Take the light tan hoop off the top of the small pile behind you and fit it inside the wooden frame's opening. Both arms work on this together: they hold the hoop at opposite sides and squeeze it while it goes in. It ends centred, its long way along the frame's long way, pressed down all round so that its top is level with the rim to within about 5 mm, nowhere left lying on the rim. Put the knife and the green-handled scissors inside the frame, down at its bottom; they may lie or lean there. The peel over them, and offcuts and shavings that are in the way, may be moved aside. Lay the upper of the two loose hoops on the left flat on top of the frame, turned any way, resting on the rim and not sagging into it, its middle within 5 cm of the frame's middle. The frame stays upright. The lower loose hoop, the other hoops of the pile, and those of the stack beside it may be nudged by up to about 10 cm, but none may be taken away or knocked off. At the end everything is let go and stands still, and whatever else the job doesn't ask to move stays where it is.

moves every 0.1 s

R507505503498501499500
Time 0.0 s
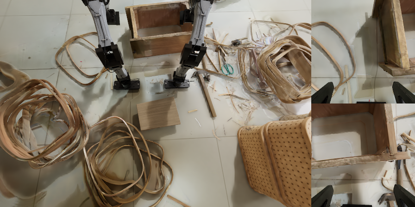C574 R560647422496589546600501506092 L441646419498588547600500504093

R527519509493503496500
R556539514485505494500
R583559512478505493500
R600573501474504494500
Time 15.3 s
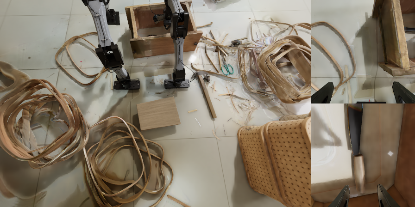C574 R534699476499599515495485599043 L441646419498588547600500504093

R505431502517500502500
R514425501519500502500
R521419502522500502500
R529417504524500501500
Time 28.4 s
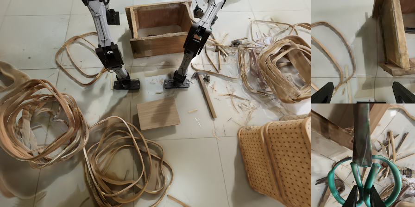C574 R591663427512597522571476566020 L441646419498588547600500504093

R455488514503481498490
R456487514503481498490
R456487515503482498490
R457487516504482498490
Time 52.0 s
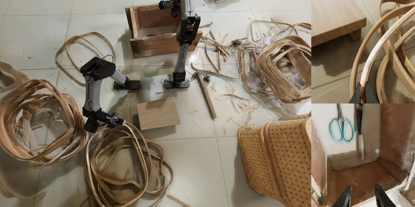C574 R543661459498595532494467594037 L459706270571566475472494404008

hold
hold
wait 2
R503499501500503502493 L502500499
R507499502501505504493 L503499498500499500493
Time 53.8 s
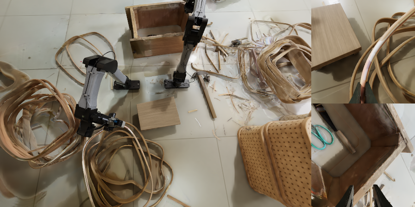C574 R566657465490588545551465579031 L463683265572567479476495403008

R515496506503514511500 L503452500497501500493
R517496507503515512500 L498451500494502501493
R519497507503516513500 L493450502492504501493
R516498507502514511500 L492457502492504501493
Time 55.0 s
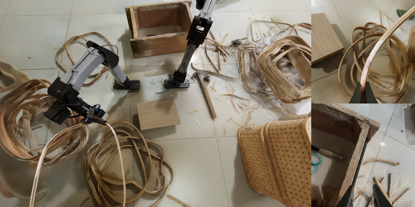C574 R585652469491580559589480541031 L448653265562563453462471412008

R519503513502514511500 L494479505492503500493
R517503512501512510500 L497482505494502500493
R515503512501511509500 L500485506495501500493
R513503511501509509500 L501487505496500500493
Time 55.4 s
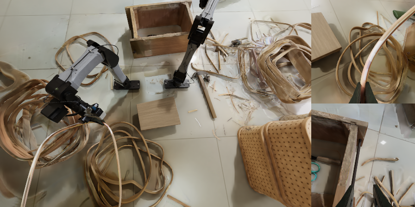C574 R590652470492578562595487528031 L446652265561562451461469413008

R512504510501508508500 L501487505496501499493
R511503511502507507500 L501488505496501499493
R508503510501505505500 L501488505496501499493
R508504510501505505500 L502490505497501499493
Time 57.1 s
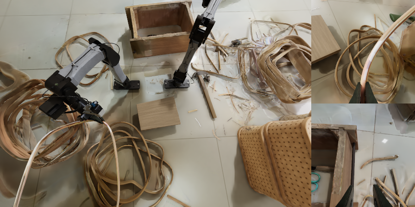C574 R595653473493576565599495516031 L446648266561560448460466415008

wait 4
L500496500499500501493
L500490500497499501493
L500481500494499501493
L500471499490500502493
L500470498489500502493
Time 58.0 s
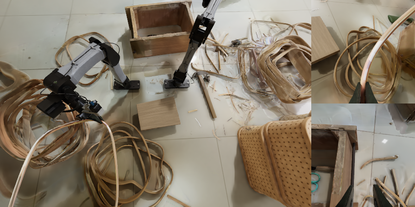C574 R595652473493576565599495516031 L446645266560558446460463416008

L501471499490499502493
L500477500492499501493
L500484500494499501493
L500490501496500500493
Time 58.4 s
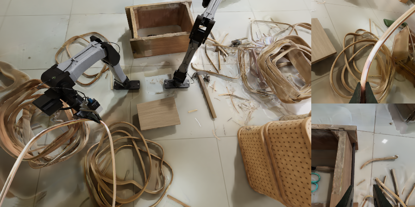C574 R595652473493576565599495516031 L446640266560556443460459418008

L501491500496499501493
L500492500497499501493
L500492500497499501493
L500493500497499501493
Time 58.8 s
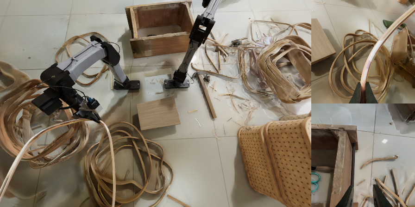C574 R595652473493576565599495516031 L446639266560555442461457419008

L500496500
L500498501
hold
L498500500500501500493
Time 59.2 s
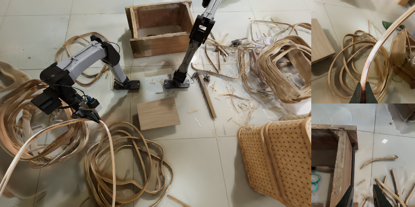C574 R595652473493576565599495516031 L446638266560554442461456419008

L492501499501504500493
L482503499503508500493
L470505499505513500493
L458508499508519500493
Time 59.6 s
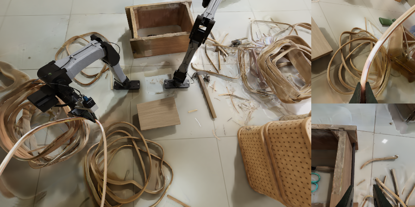C574 R595652473493576565599495516031 L440638266555555437455456422008

L446512500511524499493
L435516503514529498493
L424521508515534496493
L415524515517538494493
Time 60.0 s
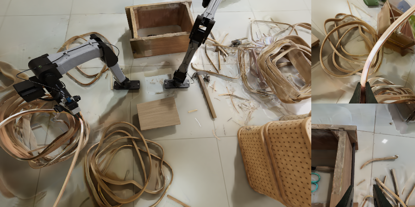C574 R595652473493576565599495516031 L420639269535560428433462436008

L409525526518542492493
L404526536517546491493
L401526549517550491493
L400526564516554489493
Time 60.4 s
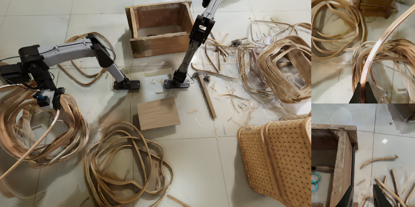C574 R595652474493576565599495516031 L389644283503568427407474472008

L401526579515557488493
L405526594513561487493
L413526609511563486493
L424525623509566486493
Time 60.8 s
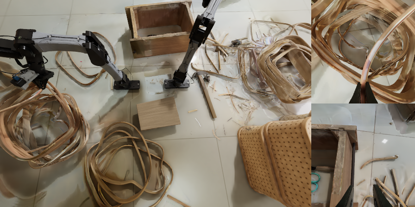C574 R595652474493576565599495516031 L360648316468576443406484531008

L436524636507568487493
L461520595506548490493
L472519602504549490493
L480517619503555492493
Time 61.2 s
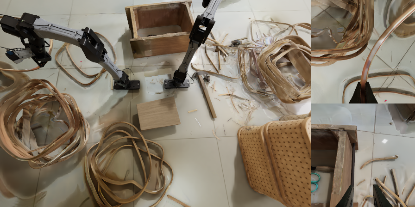C574 R595652474493576565599495516031 L347652351449580468436490576008

L489518652503566493493
L497518615503552492493
L511518614501552492493
L524515621501555495493
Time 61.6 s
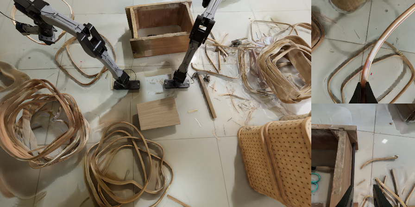C574 R595652474493576565599495516031 L348654391443582499487492599008

L545515647501566497493
L539516611502552496493
L551515603501551496493
L562513603501553498493
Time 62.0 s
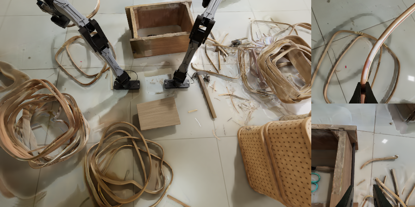C574 R595652474493576565599495516031 L363655428451583528541493591008

L586512619503561500493
L571513590503549498493
L577512579502548498493
L584509574503549499493
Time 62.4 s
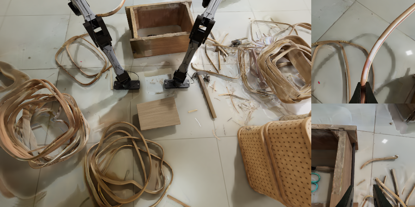C574 R595652474493576565599495516031 L388656457469581550580495559008

L604510578505555501493
L585511558504544498493
L586511547503542498493
L586511541504541499493
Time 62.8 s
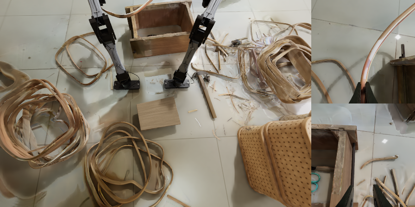C574 R595652474493576565599495516031 L416656475490578562598498519008

L598511541505544500493
L608510536505546499493
L598509527505542498493
L581508519505536497493
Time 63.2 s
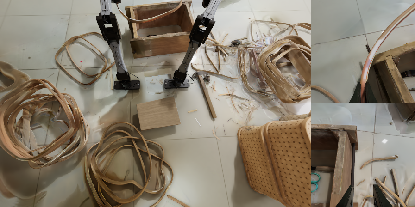C574 R595652474493576565599495516031 L447657485513575565598502479008

L566508513504530497493
L552508510503525496493
L538508507502519496493
L524508506501513495493
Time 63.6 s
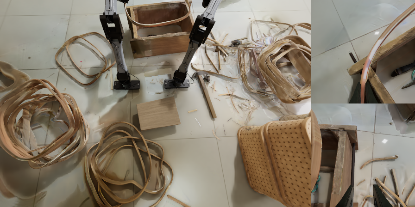C574 R595652474493576565599495516031 L460656487523574564592504461008

L516508505500510495493
L513509505500508494493
L513509504499508494493
L513511504499507494493
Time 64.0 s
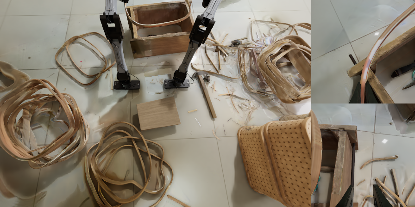C574 R595652474493576565599495516031 L461656487524573564591505460008

L513511503498507494493
L511510502498506495493
L509508501499505496493
L507502500500504497493
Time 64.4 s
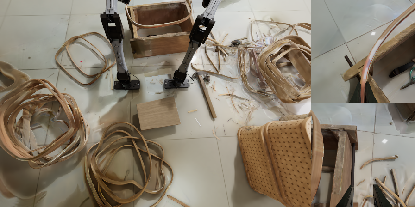C574 R595652474493576565599495516031 L463659488529573562590502456008

L504499499500502498493
L502501498
hold
hold
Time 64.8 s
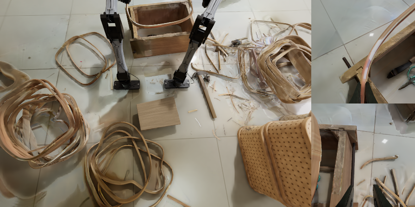C574 R595652474493576565599495516031 L464658488532572562589500454008

hold
hold
hold
hold
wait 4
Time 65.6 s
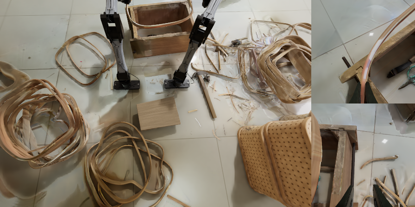C574 R595652474493576565599495516031 L464659488532572561589500454008

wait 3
L500498500
L500498500
L500498500
L500498500
L500497500
L500498500
L505502501501502500493
L511507502500504500493
L516514502500506500493
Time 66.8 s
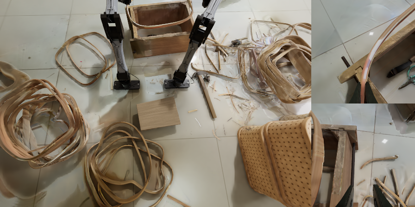C574 R595652474493576565599495516031 L465660488532573561589500454008

L519518503500507500493
L518521501499507500493
L513513501500506500493
L510512500500505500493
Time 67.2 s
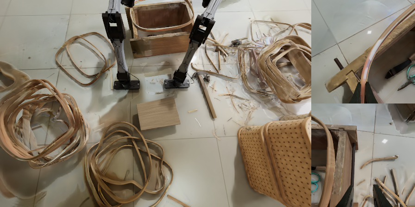C574 R595652474493576565599495516031 L470666489534574559587500450008

L507511501501504500493
L506512500501504500493
L506509499501504500493
L505505499502504500493
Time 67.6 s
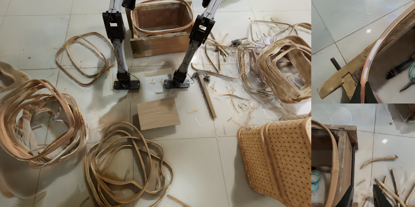C574 R595652474493576565599495516031 L470671489534575557586499450008

L505503499502504500493
L505501498502503499493
L505498498503503499493
L504496498502503499493
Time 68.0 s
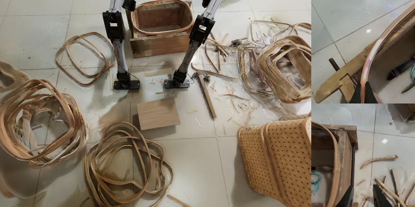C574 R595652474493576565599495516031 L470673489534574558586500449008

L504495497502503500519
L504495497502503500519
L504495497501503500514
L503495498
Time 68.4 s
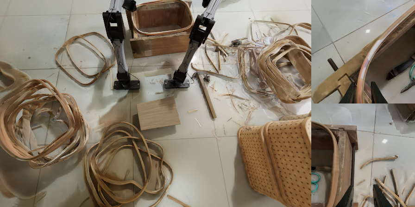C574 R595652474493576565599495516031 L471673489535574557586499448026

L502495499
L501495499
L500495499
L500497500
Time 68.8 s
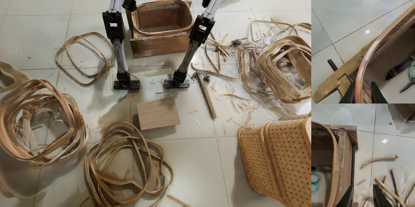C574 R595652474493576565599495516031 L471672488536574557585499447026

hold
hold
hold
R498501501499500501500 L500492501
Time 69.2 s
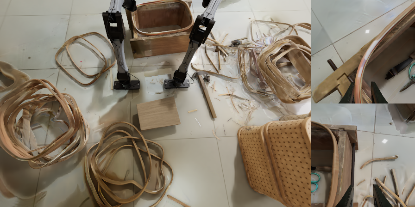C574 R595652474493576565599495516031 L472672488536574557585499447026

R495502502 L500485501
R488505504497500501500 L499474500502497500500
R482508505496500502500 L499470499502494500500
R477511507495501502500 L498480490499487500500
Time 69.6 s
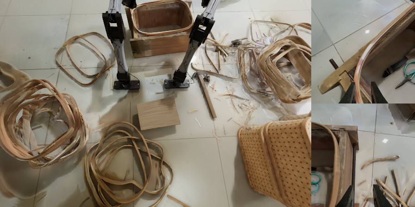C574 R593653475492576564599496516031 L472665486535574557585499448026

R473512508494501502500 L496485484499481500500
R473514507494501502500 L494493476497475500500
R475515507494502502500 L491502474494472500500
R476514506494502502500 L488510474492470501500
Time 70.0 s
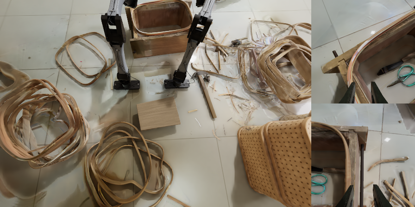C574 R585656478490578561598499517031 L474659478525574562593499464026

R476516507493502502500 L486514476492469501500
R480517506493502501500 L486514476493469501500
R484514504495502501500 L486512477494471501500
R490508502497502500500 L486510482495475501500
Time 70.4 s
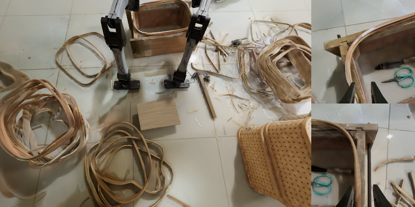C574 R579660480489581557599501517031 L474660470510578562599498486026

R493507500497502500500 L486510485496478502500
R495508500 L487511487496480502500
R495509500 L488512488496483502500
R496510499 L489510489496484502500
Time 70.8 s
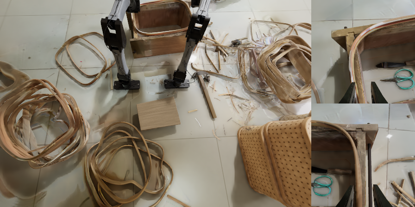C574 R579660480490581557599501516031 L473661466501580560600498501026

R495512499 L489510490497486502500
R495512498 L490509490497486502500
R495509497 L490508490497487502500
R495508497 L490508492498489502500
